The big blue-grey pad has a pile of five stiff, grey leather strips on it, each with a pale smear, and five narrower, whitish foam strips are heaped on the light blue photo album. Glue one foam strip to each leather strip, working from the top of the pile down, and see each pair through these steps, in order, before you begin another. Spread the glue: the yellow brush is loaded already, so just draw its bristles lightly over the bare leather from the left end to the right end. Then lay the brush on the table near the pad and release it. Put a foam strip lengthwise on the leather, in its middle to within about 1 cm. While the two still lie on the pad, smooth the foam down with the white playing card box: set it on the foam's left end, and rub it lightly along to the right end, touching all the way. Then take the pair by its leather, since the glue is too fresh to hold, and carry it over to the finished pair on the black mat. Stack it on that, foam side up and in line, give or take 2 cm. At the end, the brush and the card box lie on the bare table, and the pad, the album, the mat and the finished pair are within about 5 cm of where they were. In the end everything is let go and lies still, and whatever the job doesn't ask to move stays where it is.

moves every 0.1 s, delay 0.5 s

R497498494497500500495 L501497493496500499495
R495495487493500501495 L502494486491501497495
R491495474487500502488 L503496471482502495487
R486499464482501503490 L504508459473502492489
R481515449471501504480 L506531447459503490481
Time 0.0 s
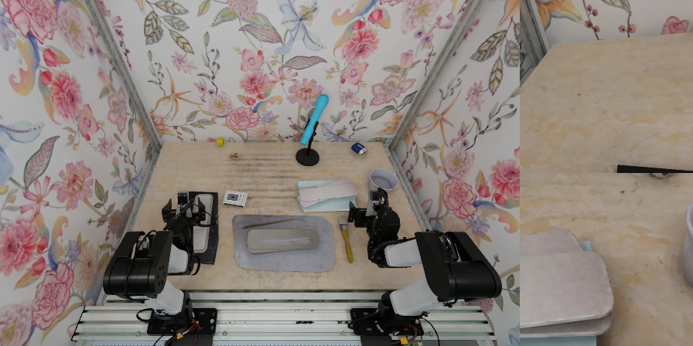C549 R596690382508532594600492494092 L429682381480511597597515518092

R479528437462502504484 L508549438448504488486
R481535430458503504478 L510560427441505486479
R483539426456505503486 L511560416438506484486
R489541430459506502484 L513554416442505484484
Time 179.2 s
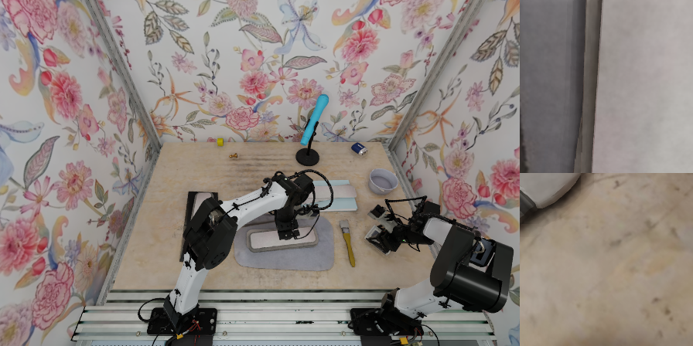C549 R601705357460582541572500570064 L517694358506600507517506402090

L498510490495501504500
L499506492496501502500
L500502496
hold
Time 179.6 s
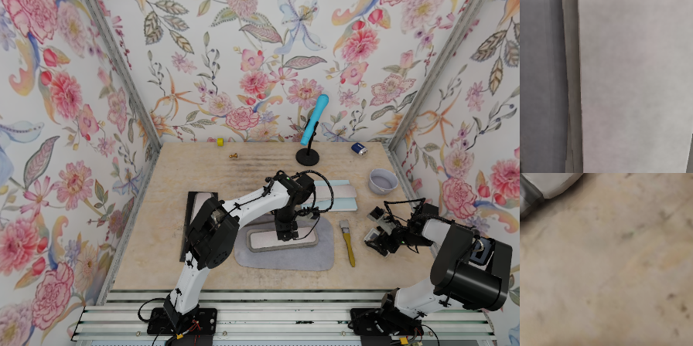C549 R601707356459582540572501570081 L516694357503600505514504401090

R500493500
R500487500
R500469500
R500452502
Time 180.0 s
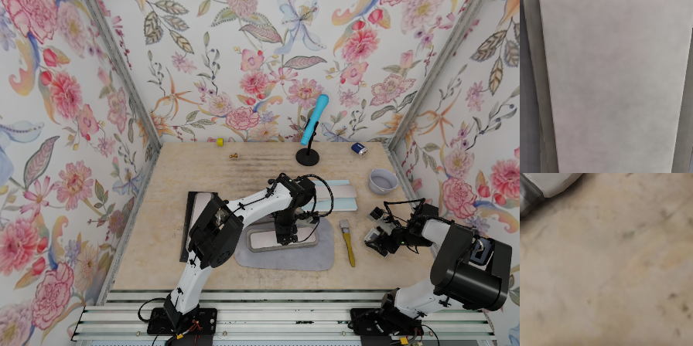C549 R601707356459582540572501570081 L515697354499600500512500401090

R495441497502508498493
R488441486500517499493
R477461469495530501482
R472481461493541503486
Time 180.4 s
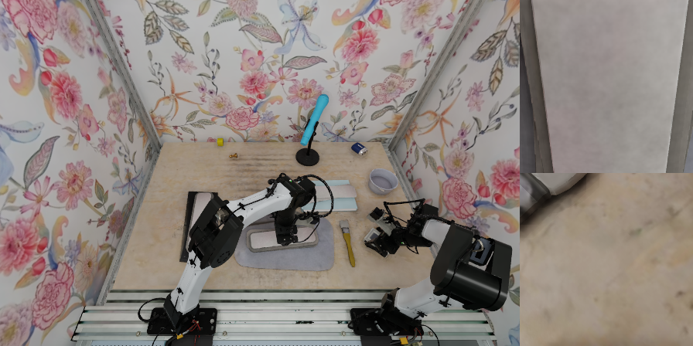C549 R600706355458582539572504570081 L515696354500600500512500401090

R472503456490547504480
R479512460491551503487
R490514471493550502485
R498516477495548501492
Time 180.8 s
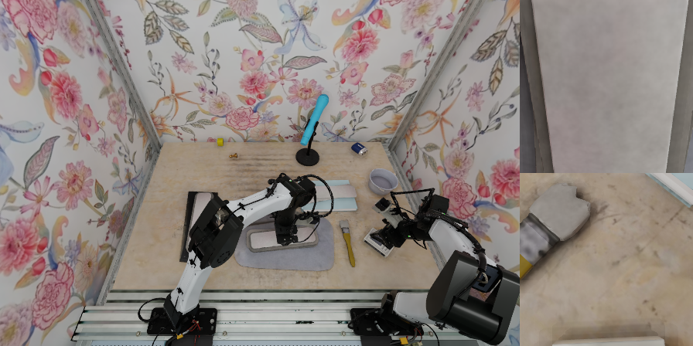C549 R598687354467580549578494562069 L515696354500600500512500401090

R507511486497542500493
R511507492499536499500
R513500499502527499500
R513497503504519499500
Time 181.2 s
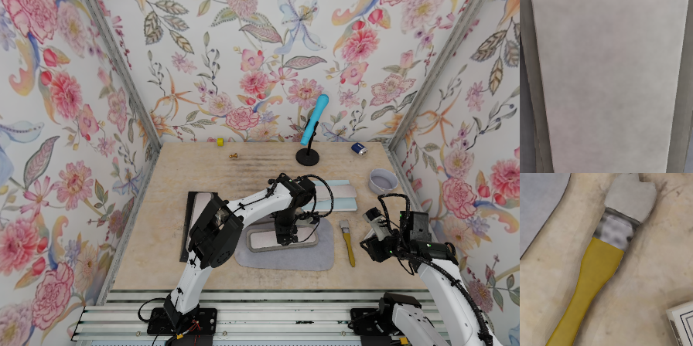C549 R584689340481583552594499535046 L515696354500600500512500401090

R511496504504512499500
R508495504504508499500
R506495504504505499500
R505495504504504499500
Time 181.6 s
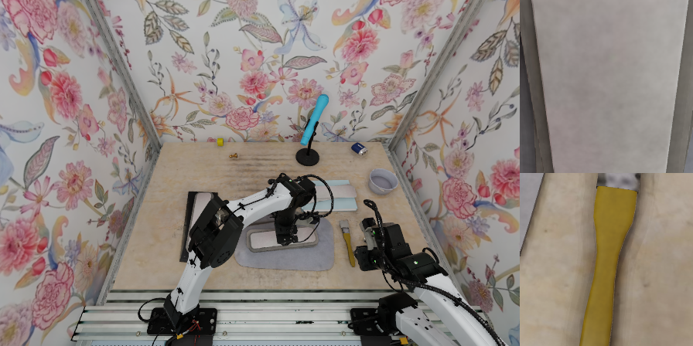C549 R582693335496587550600501507039 L515696354500600500512500401090

R504496504503503499500
R503497503
R501498502
R500498502
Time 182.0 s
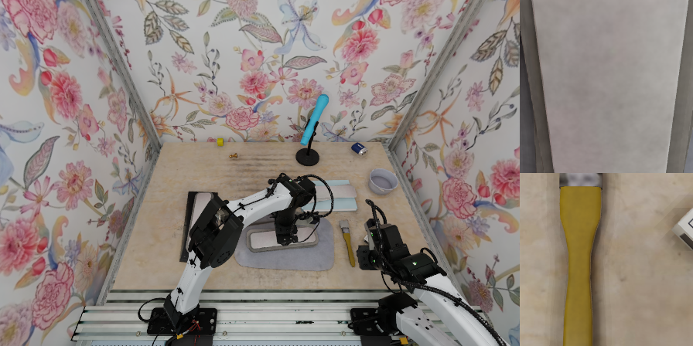C549 R584693335500586551600501499039 L515696354500600500512500401090

R499498502
R499498502
R499498502
R499498502
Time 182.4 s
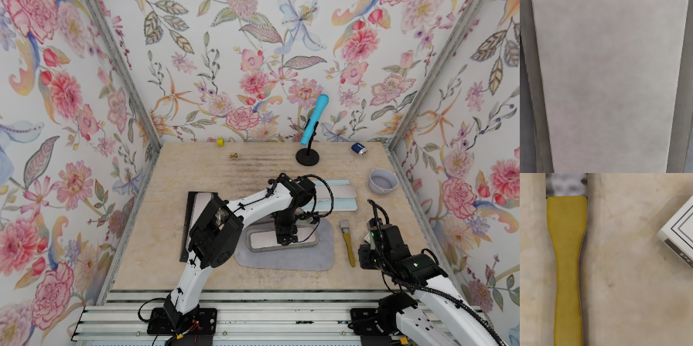C549 R585693335502585552600500496039 L515696354500600500512500401090

R499499501
R499499501
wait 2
L500506500
L500512499501498500500
L500523498
L497533497
L497531497
L498528498
L499521498
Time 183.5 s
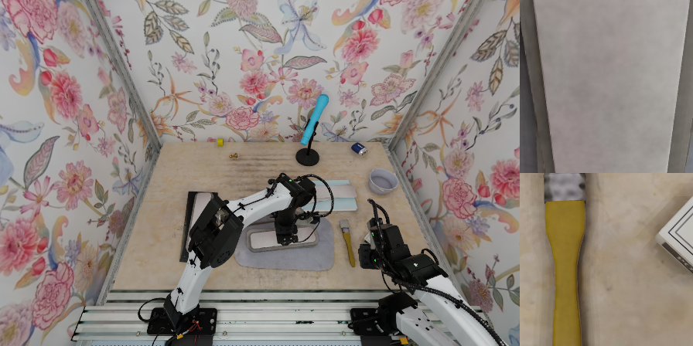C549 R586692335503585553600500496039 L516697355501600501512500401090

L498517497499498502500
L496514496498498503500
L495513495498498503500
L495513494498498503500
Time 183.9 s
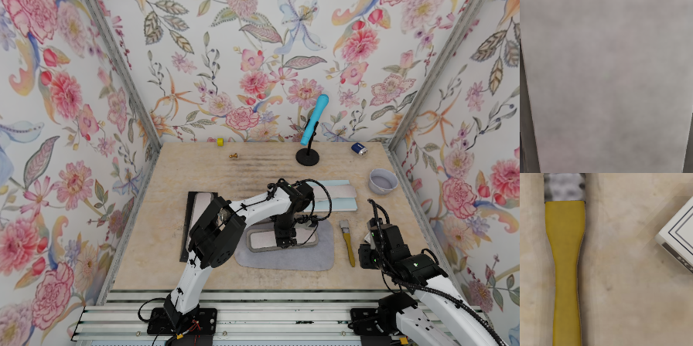C549 R586692335503585553600500496039 L516703354501600501513501401090

L495512494498498503500
L495511495498499503500
L497507497498500503500
L498503498
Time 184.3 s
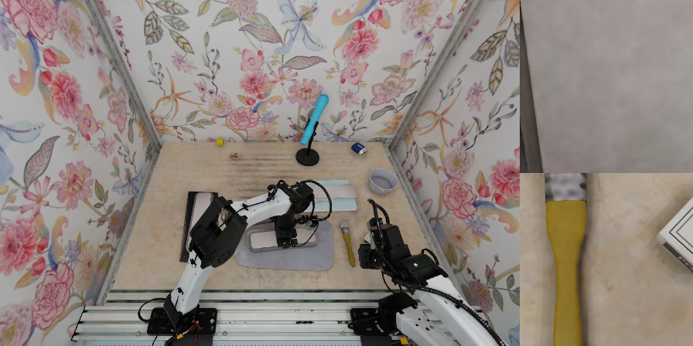C549 R585692335502585553600500496039 L516704355502600502513502401090

hold
L500497501
L500497501
L500497501
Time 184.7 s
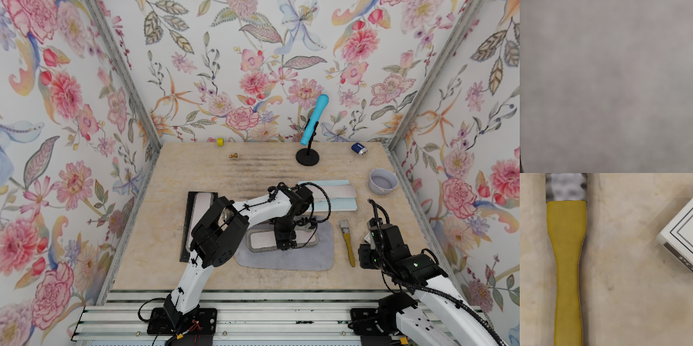C549 R585692335502585553600500496039 L515707354500600500514500401090

L500497501
L500497501
L500497501
L501497501
L501497501
L501498501
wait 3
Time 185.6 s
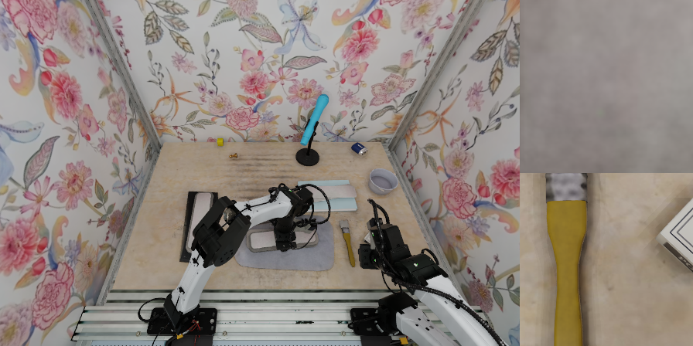C549 R585692335502585553600500496039 L515708354499600500514500401090

hold
hold
hold
hold
hold
hold
L500500500
hold
hold
hold
hold
hold
L500501500
hold
hold
hold
hold
hold
L500502500
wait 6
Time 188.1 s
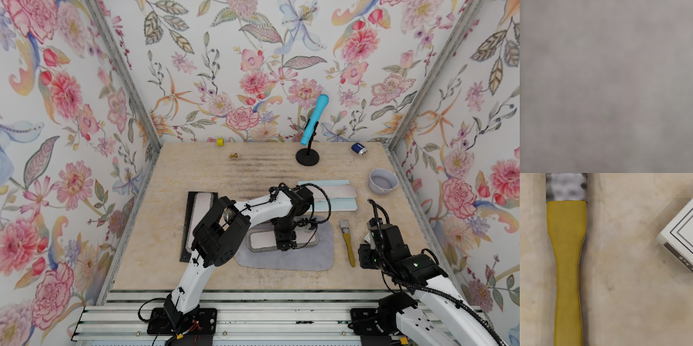C549 R585692335502585553600500496039 L515707354500600500514500401090

L500500500500500500479
L500500500500500500479
L500500500500500500488
L500500499500499500495
L500500499500499500495
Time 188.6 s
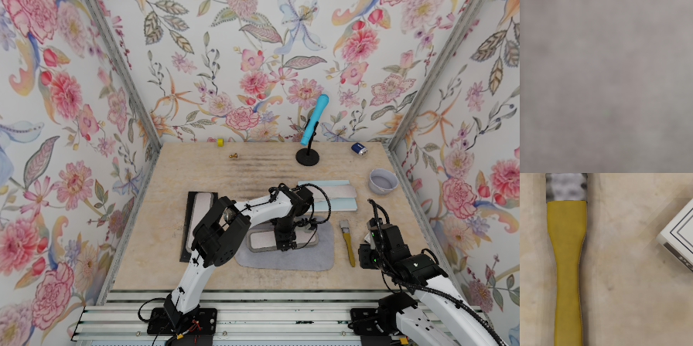C549 R585692335502585553600500496039 L515708354500600500514500401090

L500501499500500500495
L500500499500500500505
hold
hold
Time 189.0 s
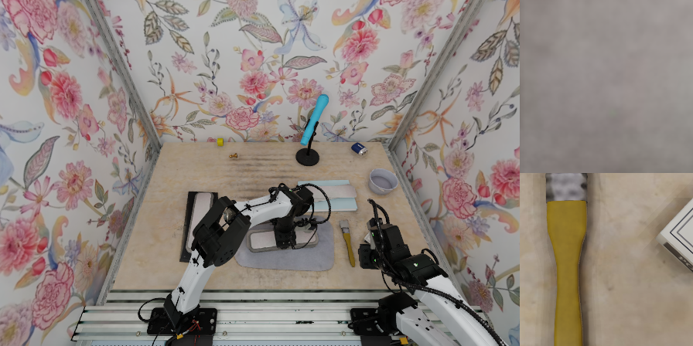C549 R585692335502585553600500496039 L515708354500600501514501401075

hold
L500492499
L500485499
L497466500
L495448500
L479442506501489499500
L462443512502478498500
L436461515501465499500
L420479518499457500500
L413495517498453501500
L418499519499452500500
L423499521501453499500
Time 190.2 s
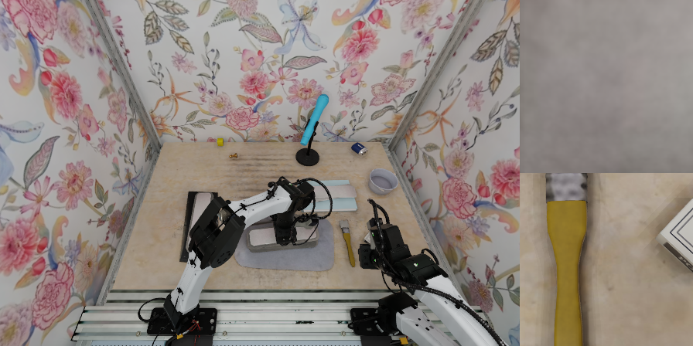C549 R585692335502585553600500496039 L512695355500600501520501402075

L425498523503453499500
L426498524504453499500
L425498524504454499500
L431497523504458499500
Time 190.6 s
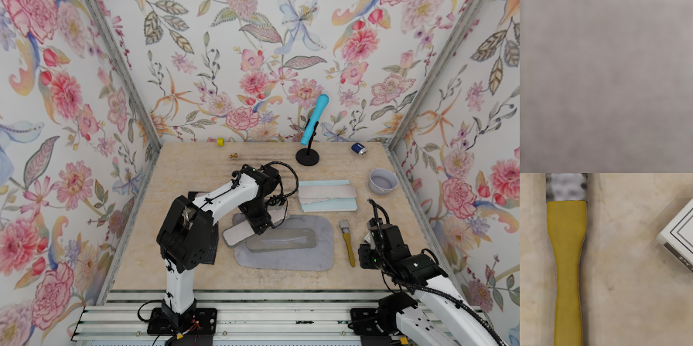C549 R585692335502585553600500496039 L484692359498600498562500422075

L437496521504461499500
L454505516503471500500
L467513514503478500500
L484518511502488500500
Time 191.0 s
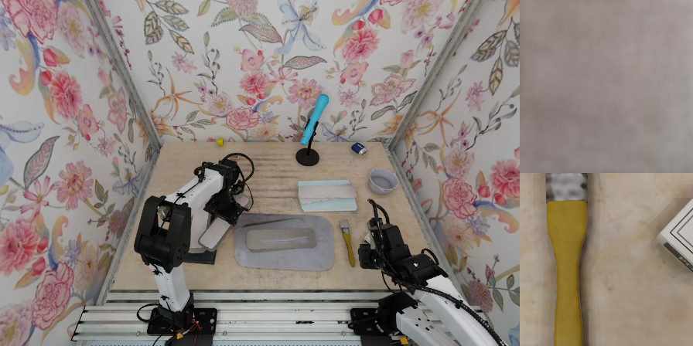C549 R585692335502585553600500496039 L459694364498600497593501462075

L493523507500494500500
L497517505
L497510505
L497505505
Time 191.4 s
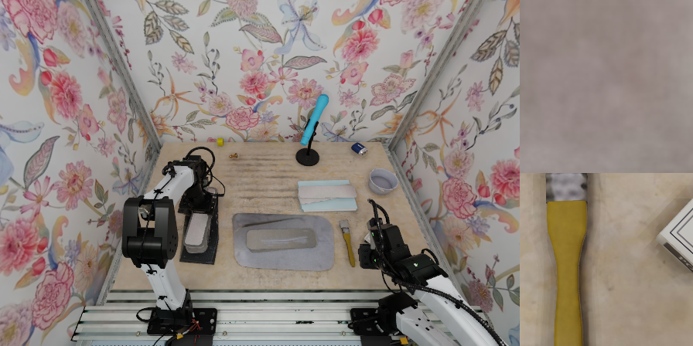C549 R585692335502585553600500496039 L442694368499600500600501497075

L497503505
L497503503
L497503502
L498502502
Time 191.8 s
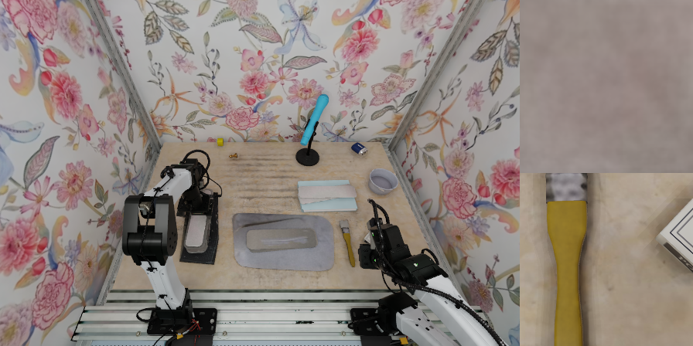C549 R585692335502585553600500496039 L441699369499600499600501501075

L499500502
L500499502
L500498502
L500498502
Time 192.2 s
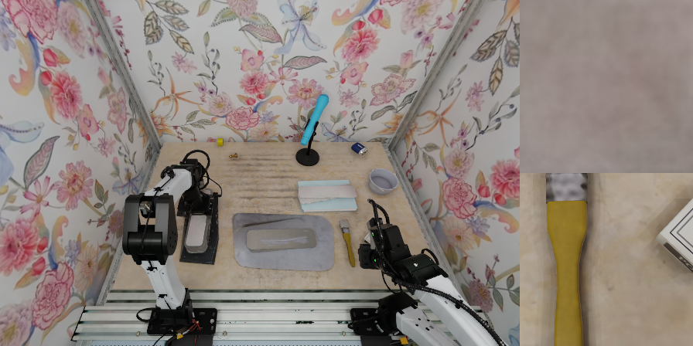C549 R585692335502585553600500496039 L440700369499600499600501502075

L500498502
L500498503
L500498503
L500499502
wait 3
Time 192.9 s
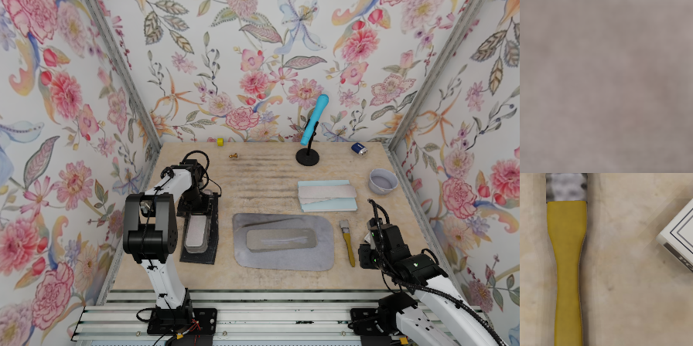C549 R585692335502585553600500496039 L440700370499600499600501502075

L500507499
L500513499
L500513499
L500511496
L500507495
L500505494
L500505494
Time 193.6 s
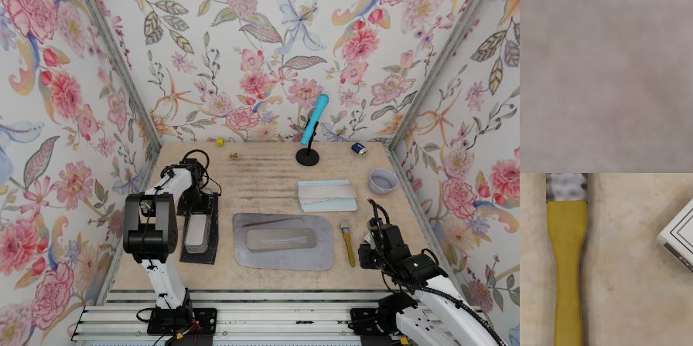C549 R585692335502585553600500496039 L440700371499600500600501502075

L500505494
L500503494499500500517
L500501497499500500517
L500500498500500500511
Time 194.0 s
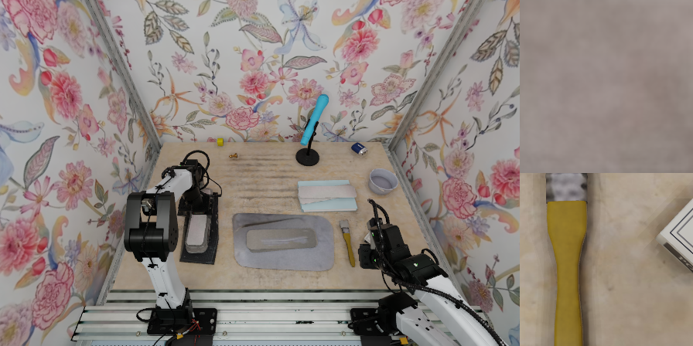C549 R585692335502585553600500496039 L440702372499600501600501502075

hold
hold
hold
hold
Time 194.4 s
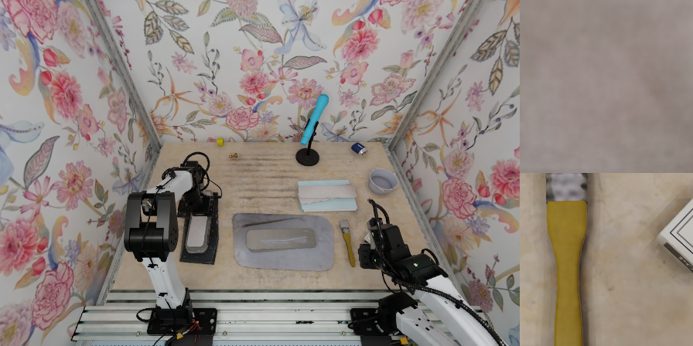C549 R585692335502585553600500496039 L440703370499600499600501502090

hold
L500491500
L500484501
L500463499
L499443498
R497505502 L496434483510500500487
R494511504500499500500 L494436464517500500487
R488522507500498500500 L491459443520500500478
R486533509500498499500 L491479439521501501485
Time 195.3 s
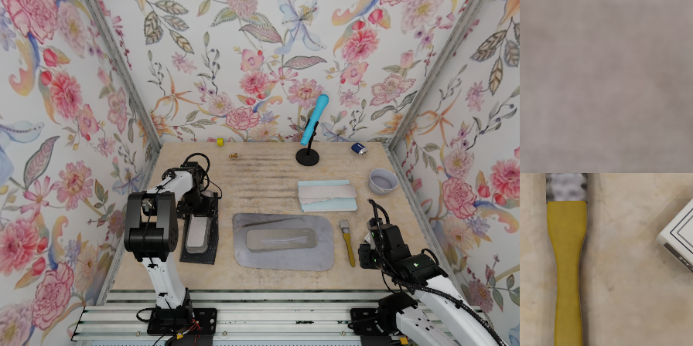C549 R585692335502585553600500496039 L440702369499600498600502502090

R488540507 L491498445522502501478
R492538508 L491504455525503501486
R496528509504503501500 L492509467524503501484
R498520508504503501500 L494512475523504501491
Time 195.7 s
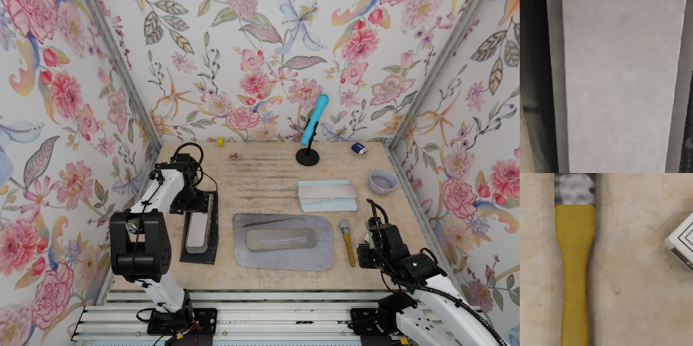C549 R583693337500584554600500499039 L438683360498599514600501504072

R500511506504503501500 L497510487518505501491
R500506504503502501500 L499508494514505501500
R502506500 L501499504510505501500
R503508497 L502497508506505501500
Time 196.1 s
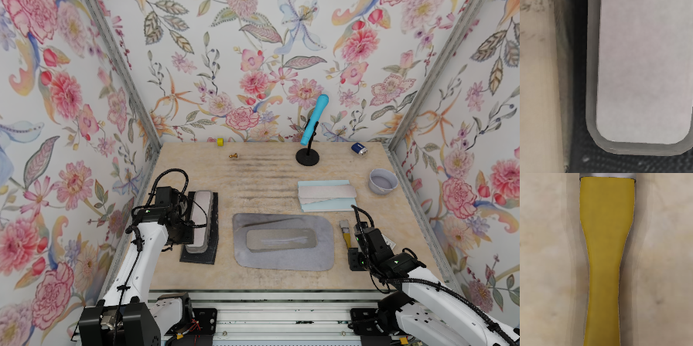C549 R580705337501587550600498502039 L434686338497594534600500507047

R504509495 L502495509505504500500
R504509495 L501494509504504500500
R504507496 L501495508504503500500
R502503498 L501495508504503501500
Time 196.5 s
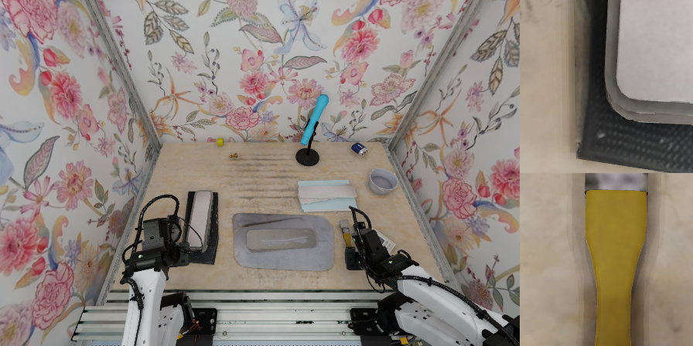C549 R579706340500585553600500501039 L433691332497588547600500507038

R501502499 L501495507503502501500
L500496505
L500498503
L500498502
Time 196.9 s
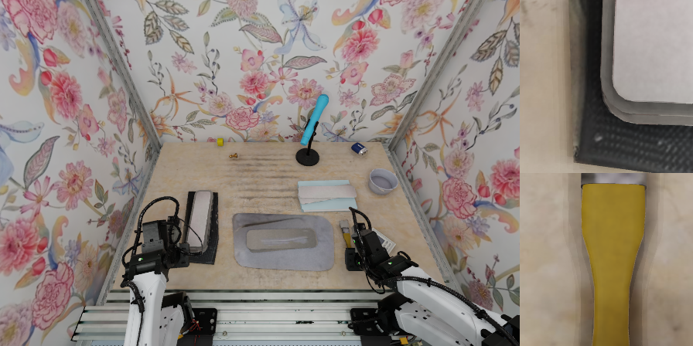C549 R579708339500585553600499500039 L433691333498588548600500505038

L500498502
hold
hold
L500498501
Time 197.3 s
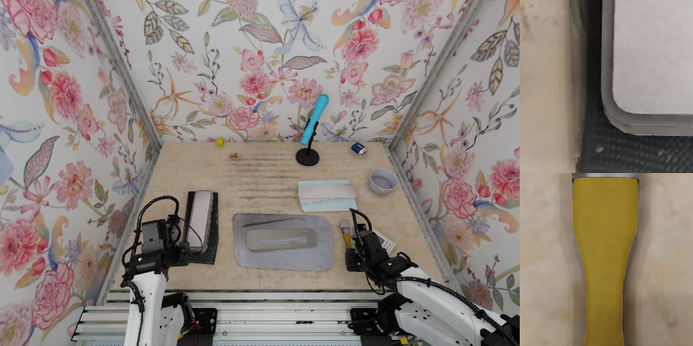C549 R580708339501585553600499499039 L433690334498586550600500504038

L500497501
L500498501
L500498501
hold
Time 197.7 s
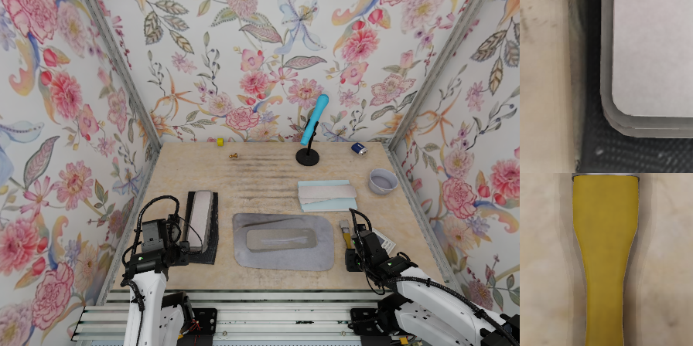C549 R580708339501585553600499499039 L433690334498587550600500504038

hold
hold
R500500500500500500473
R500500500500500500473
R500500500500500500486
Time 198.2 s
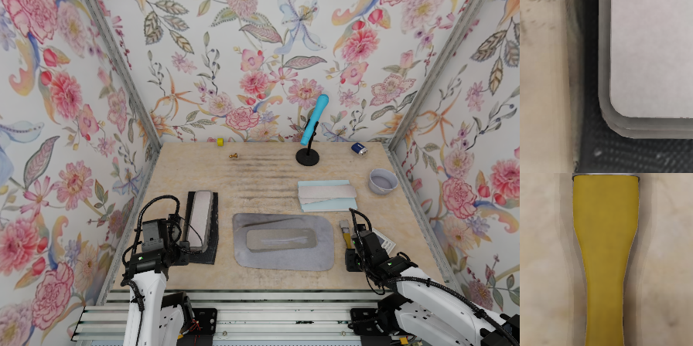C549 R580708339501585553600499499039 L433690335498586550600500503038

hold
hold
hold
R500500500500500500506
hold
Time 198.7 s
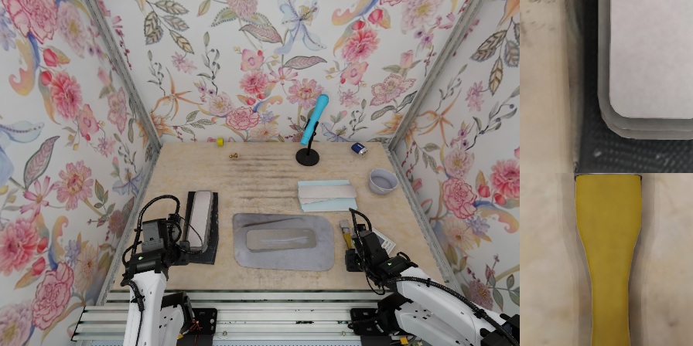C549 R580708339501585553600499499017 L433690335498586551600500503038

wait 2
R501492500
R501484500498500500500
R499467500496499500500
R496452501494498500500
R480448497491497500500
R467454488487497499500
R450472477484497498500
R445486473483500497500
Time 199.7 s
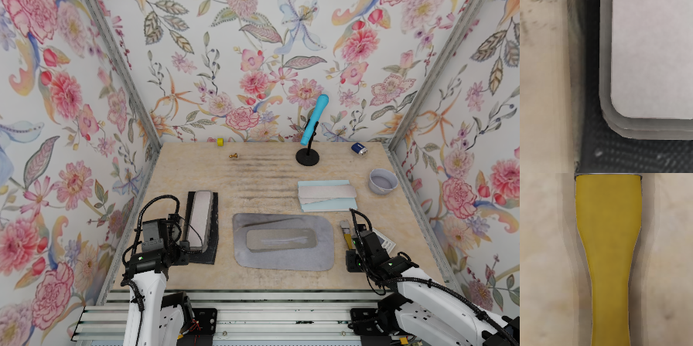C549 R580706338502586551600498500017 L433690335498586551600500504038

R443491474484504496500
R442488478486506497500
R438485483488507498500
R437485483488506499500
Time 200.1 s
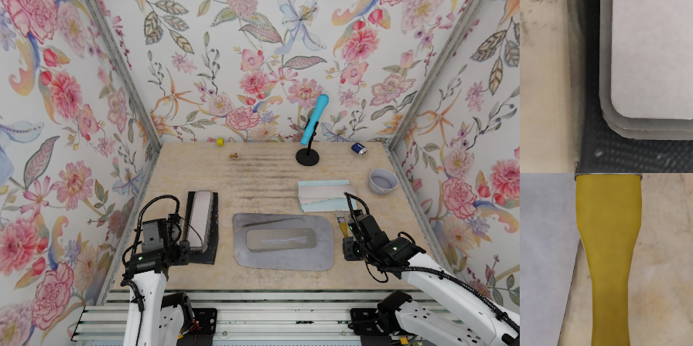C549 R567689339496589546600501508017 L433690335498586551600500504038

R437487482487505499500
R437488481486504498500
R437489480485503498500
R438490479485502497500
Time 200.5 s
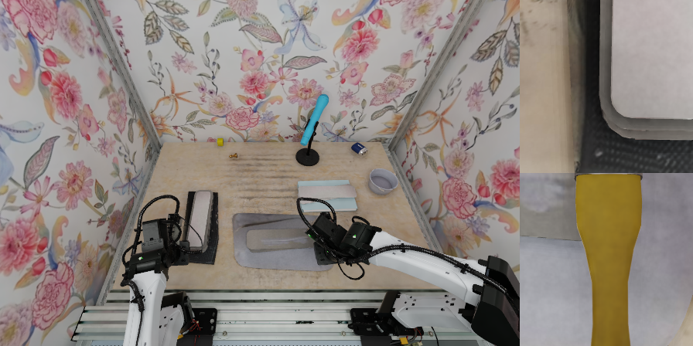C549 R545688333499595531599497512017 L433690335498586551600500504038

R445492479485501496500
R451494480485501495500
R465501484486500494500
R475507488488500494500
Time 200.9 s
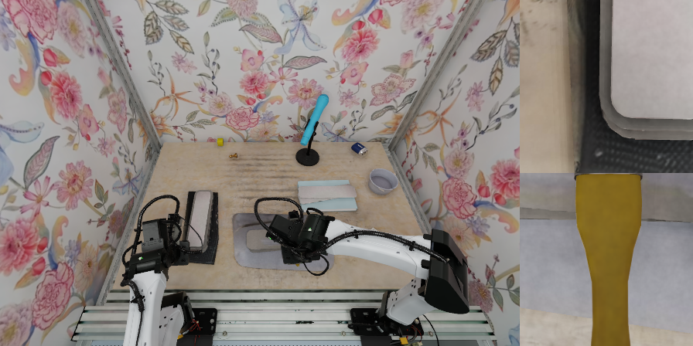C549 R520684330497598521599500512017 L433690335498586551600500504038

R490510490490500493500
R497509492492500494500
R502504493494500495500
R504500494495500496500
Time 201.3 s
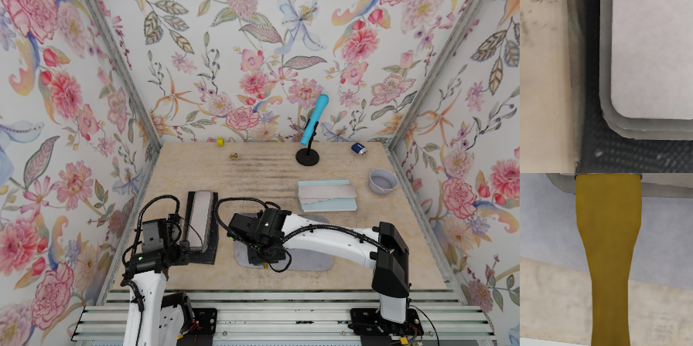C549 R497683327496599510599503513017 L433690335498586551600500504038

R504498495496500497500
R505499496497500497500
R505500496497500497500
R505500496497500497500
